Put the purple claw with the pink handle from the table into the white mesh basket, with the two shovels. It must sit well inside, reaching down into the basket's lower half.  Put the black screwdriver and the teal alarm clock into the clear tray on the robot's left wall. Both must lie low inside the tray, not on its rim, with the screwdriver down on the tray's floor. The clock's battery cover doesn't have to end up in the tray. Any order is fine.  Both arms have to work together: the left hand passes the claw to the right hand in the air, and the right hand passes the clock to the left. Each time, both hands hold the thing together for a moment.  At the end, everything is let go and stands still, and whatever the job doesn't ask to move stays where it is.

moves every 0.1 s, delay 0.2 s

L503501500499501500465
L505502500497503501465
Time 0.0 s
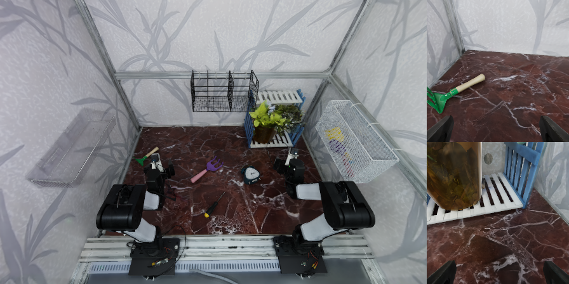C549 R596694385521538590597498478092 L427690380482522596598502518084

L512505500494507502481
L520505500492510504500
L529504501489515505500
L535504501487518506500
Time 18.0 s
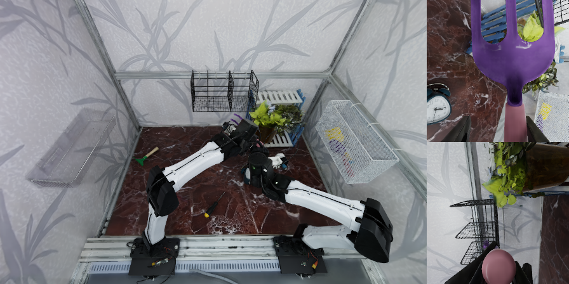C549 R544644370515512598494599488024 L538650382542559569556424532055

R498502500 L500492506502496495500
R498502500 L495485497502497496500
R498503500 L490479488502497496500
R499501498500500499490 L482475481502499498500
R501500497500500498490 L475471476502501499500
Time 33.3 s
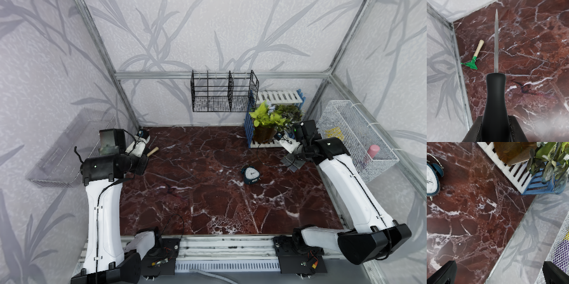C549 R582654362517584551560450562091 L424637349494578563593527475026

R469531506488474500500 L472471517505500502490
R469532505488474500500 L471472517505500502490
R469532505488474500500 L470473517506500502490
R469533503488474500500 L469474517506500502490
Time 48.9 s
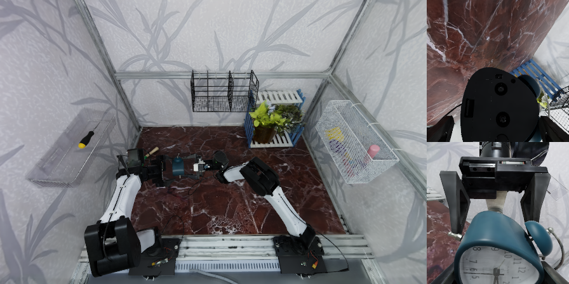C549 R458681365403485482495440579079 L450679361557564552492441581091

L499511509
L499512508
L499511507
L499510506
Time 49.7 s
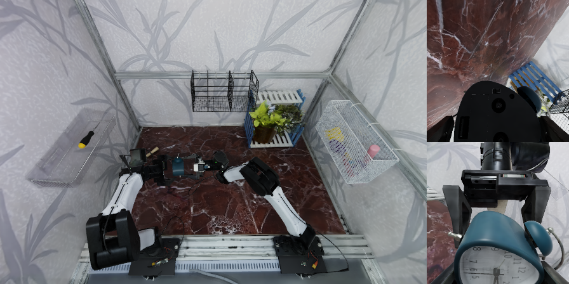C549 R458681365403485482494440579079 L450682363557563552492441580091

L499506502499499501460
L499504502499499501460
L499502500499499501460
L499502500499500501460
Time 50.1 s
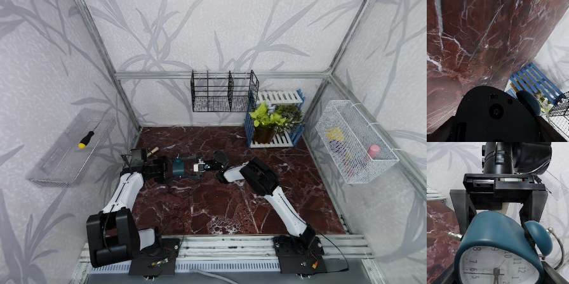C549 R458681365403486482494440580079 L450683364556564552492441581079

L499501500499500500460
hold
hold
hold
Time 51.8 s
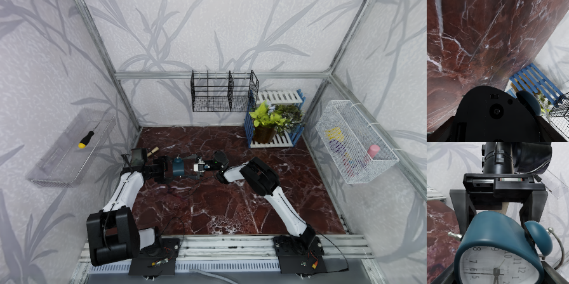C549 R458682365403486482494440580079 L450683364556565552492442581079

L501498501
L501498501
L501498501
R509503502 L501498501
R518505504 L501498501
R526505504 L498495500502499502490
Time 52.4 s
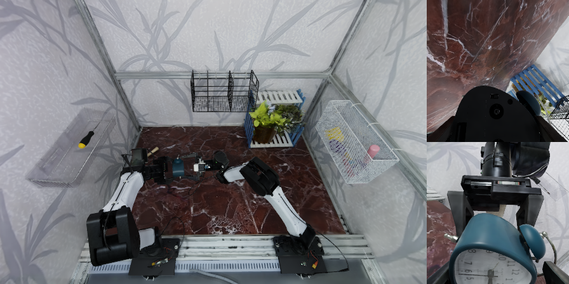C549 R458681365403485482495439579091 L450684364556566551492443582079

R532505506 L494492499503499504490
R534502506498499497500 L488486497503498507490
R532499502498498497500 L485479496505498509490
R525501496497496496500 L479467497507496514490
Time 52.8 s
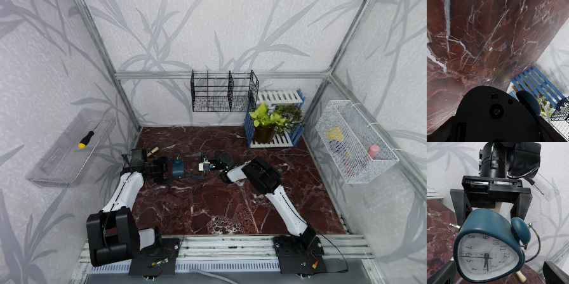C549 R468679370403482486500437578091 L449684362553569550494444583079

R520505493496495495500 L474458497509495517490
R513511491495494494500 L473455495509494520490
R509514492494495494500 L472456492508493521490
R505516492494495494500 L474458490507492522490
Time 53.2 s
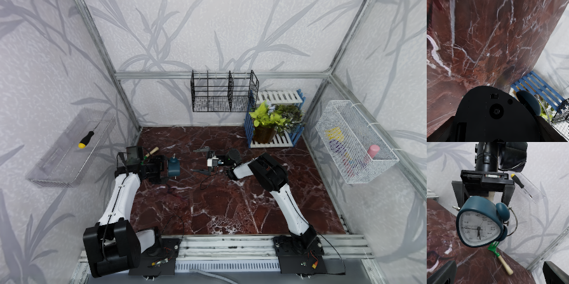C549 R474675370403481485501435576091 L443675361541572556499439579079

R503516493493496494500 L474459489507492523490
R502516494493496494500 L475457489508492524490
R502517494493497494500 L477455489508492524490
R502517494494497494500 L479454490508492525490
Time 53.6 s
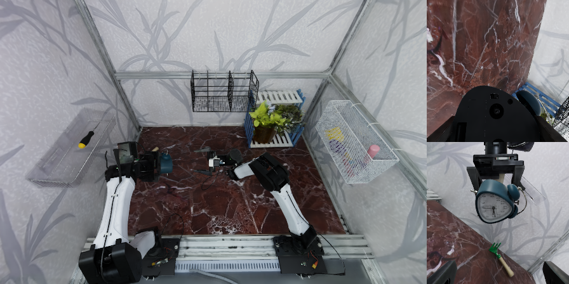C549 R474675370403481484500435576091 L435663358521575563506435575079

R502517494494497493500 L478453490509491525490
R501515496494497494500 L477452490509490526490
R500510498496498496500 L475451489509489526490
R500506500498499497500 L475449489508488526490
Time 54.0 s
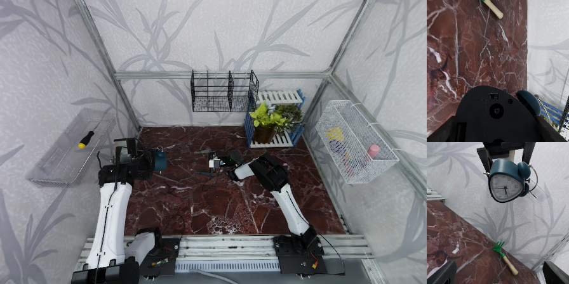C549 R475678368403484482496438578091 L431649354498573568520433572079

R500504500 L473449489508487527490
R500502500 L472450488507487527490
L470451488506486527490
L467452487504485527490
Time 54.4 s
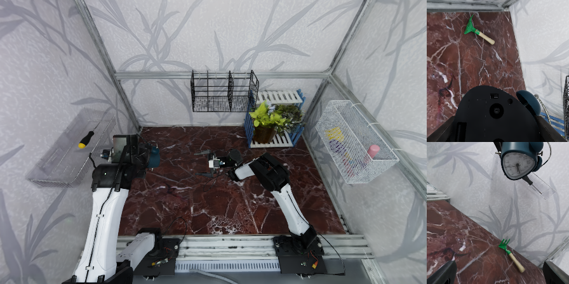C549 R475679368403486482494441580091 L427637350480567571530435570079

L466452486503484527490
L464454485501483526490
L463455484499483526490
L460458483497482525490
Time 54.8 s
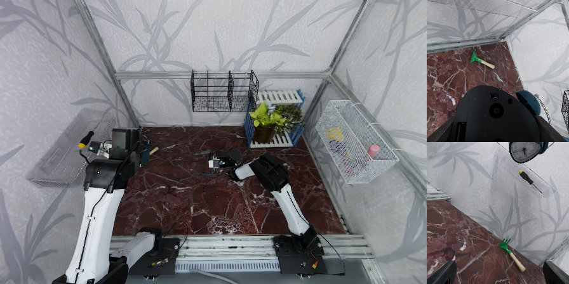C549 R475679368403486482494440580091 L420625347458559569537442572079

L458460482495482524490
L456464481493482523490
L453467481491481521490
L451471481488481520490
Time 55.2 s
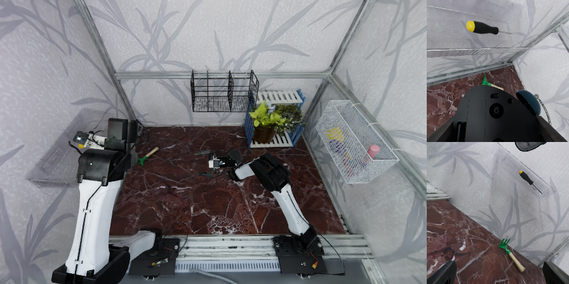C549 R475679368403486482494440579091 L411614344438552559538454580079

L452474482487481518490
L452478484485482516490
L452480484485482514490
L452483486484483513490
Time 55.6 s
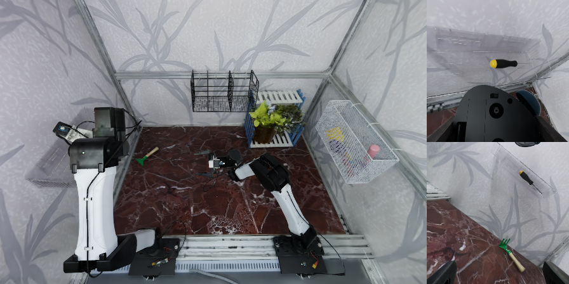C549 R475679368403486482494440579091 L395608339421548537526473592079

L454485486484483512490
L458487488485485510490
L461488489487486509490
L470489490490488508490
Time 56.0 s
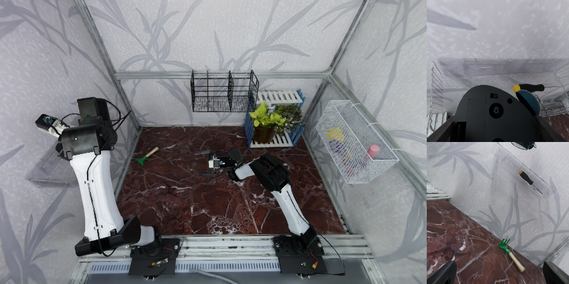C549 R475679368403486482494440579091 L382606337414548518515489598079

L477489490492490508490
L481488492495492508490
L482488491495492507490
L484492492498492506490
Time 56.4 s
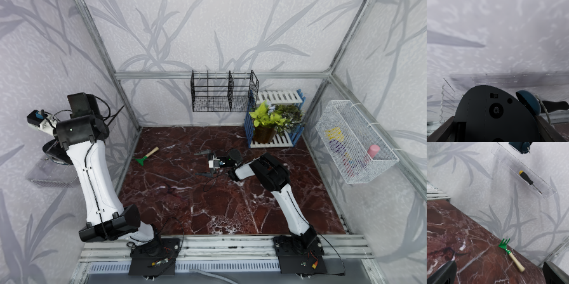C549 R475679368403486482494440579091 L375607336412547507508500600079

L487496495499493505490
L490503495500495504490
L490508496501495503490
L490511496502496502490
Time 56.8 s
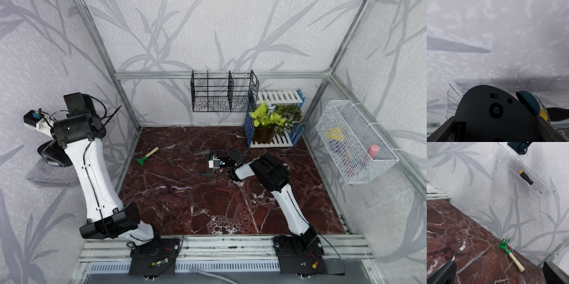C549 R475679368403486482494440579091 L372608335412547502505505600079

L492509495505496502490
L494502496507497503490
L495502497507498502490
L494502498507498502490
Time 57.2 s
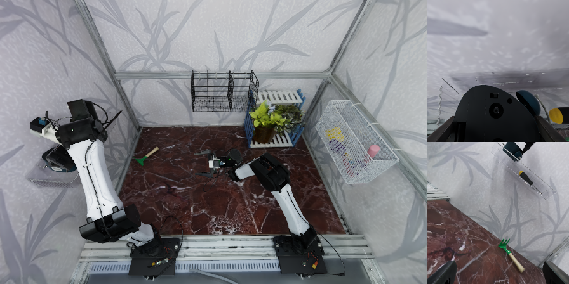C549 R475679368403486482494439579091 L371616334414550499503508600079

L494503498506498502490
L494502499506498502490
L495500500506498502490
L495499499506498503490
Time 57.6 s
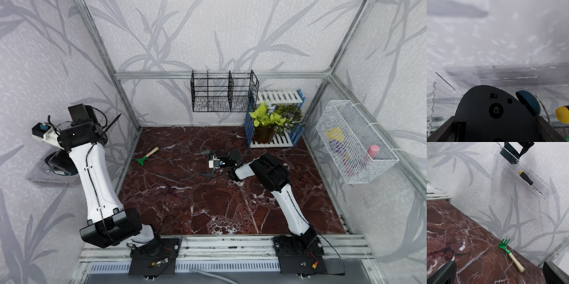C549 R475679368403486482494439579091 L370620334415552499503508600079

L496497498506498503490
L495497497506498503490
L495496498506498503490
L495497498505498503490
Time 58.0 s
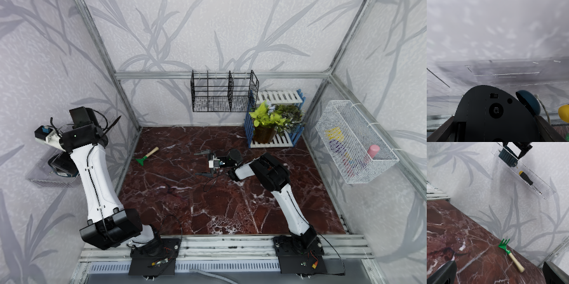C549 R475679368403486482494439579091 L369623334416554499503507600079

L496495498505498503490
L496495498504498503490
L496495498504498503490
L496495498504498503490
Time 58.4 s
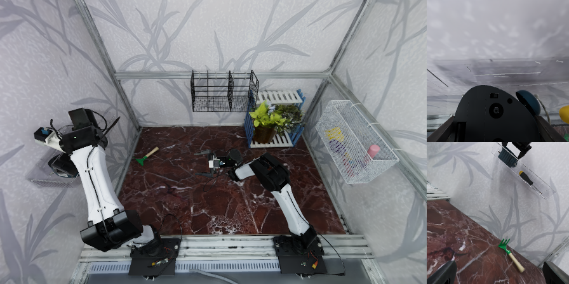C549 R475679368403486482494439579091 L369623334416554500503505600079

L496495498503498503490
L496495498503498503490
L497495498502498503490
L498495498502498502490
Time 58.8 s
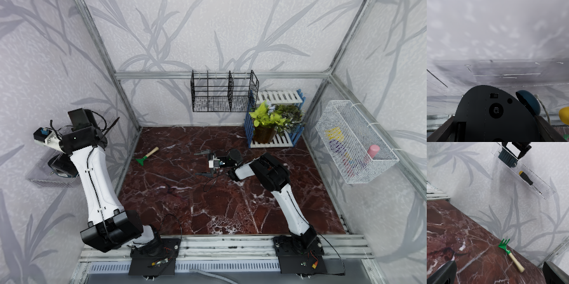C549 R475679368403486482494439579091 L369623334416554500503504600079

L499495498
L499496498
L499496499
L499496499
L499496498
L499496499
L499496499
L500497499
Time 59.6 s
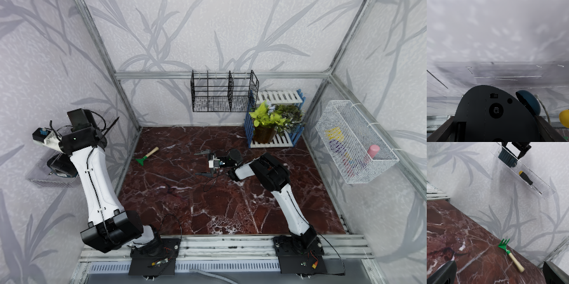C549 R475679368403486482494439579091 L368623334415553500502503600079

L500498500
hold
hold
L500500500500500500514
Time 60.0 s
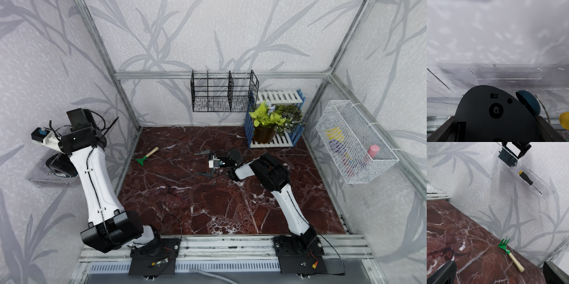C549 R475679368403486482494439579091 L368622334415552500501503600079

L500500500500501500514
L500500500500501500513
L501503500
L501505500
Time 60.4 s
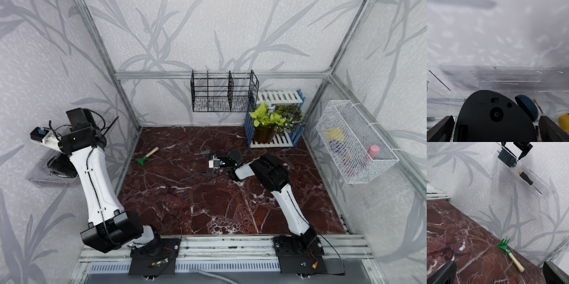C549 R475679368403486482494439579091 L368621334414551500500501600092

L501506501498501498500
L501506501497501498500
L501506501497501498500
L502499501498501499500
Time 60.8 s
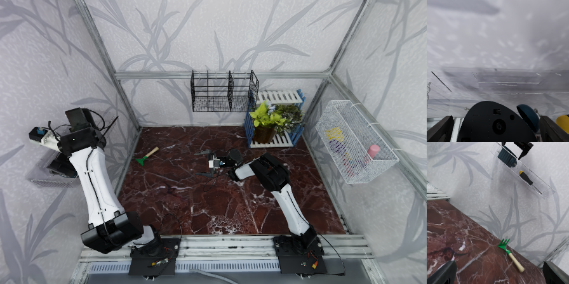C549 R475679368403486482494439579091 L368621333414550500500500600092

L502493501
L503481501498501501500
L503472502498501503500
L504469502497501503500
L504468501495500504500
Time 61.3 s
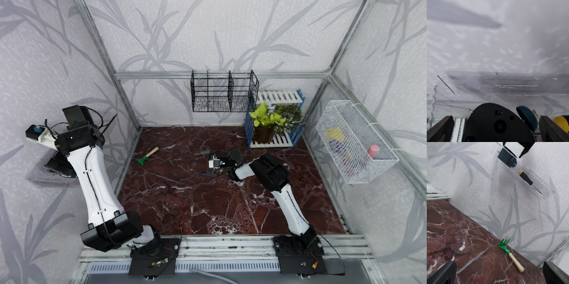C549 R475679368403486482494439579091 L368615333413549501500498600092

L504481501495500502500
L503494500494500500500
L502505500493500499500
L501505502495501499500
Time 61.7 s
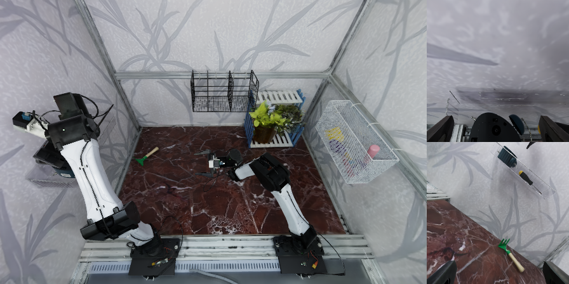C549 R475679368403486482494439579091 L369606333411545501500498600092

L501503503496501500500
L501503504496501500500
L501503503497500500500
L500503503
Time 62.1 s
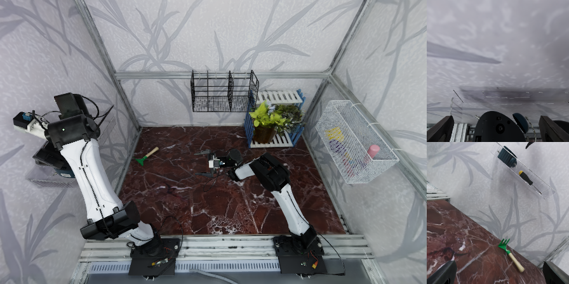C549 R475679368403486482494439579091 L369606333411546500501500600092

L500502501
hold
hold
hold
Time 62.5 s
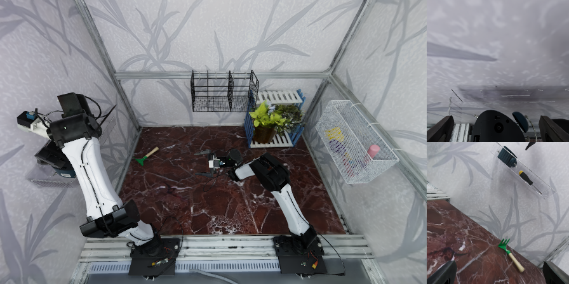C549 R475679368403486482494439579091 L369607334411546499501503600092

hold
hold
hold
hold
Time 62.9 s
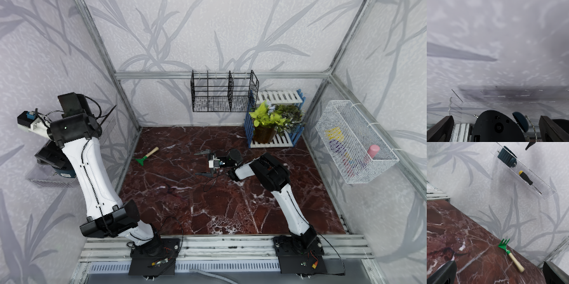C549 R475679368403486482494439579091 L369607334411546499501503600092

hold
hold
hold
hold
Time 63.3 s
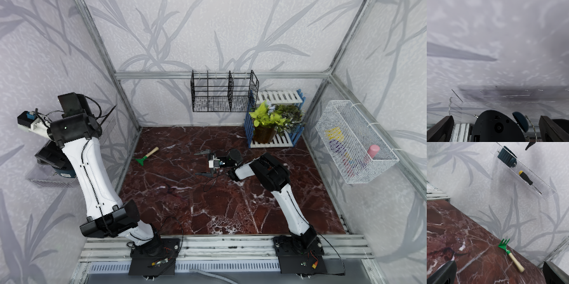C549 R475679368403486482494439579091 L369607334411546499501503600092

hold
hold
hold
hold
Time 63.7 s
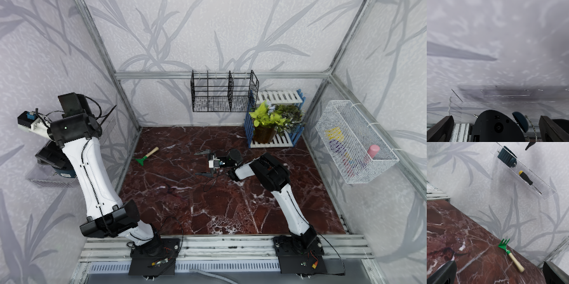C549 R475679368403486482494439579091 L369607334411546499500503600092

done
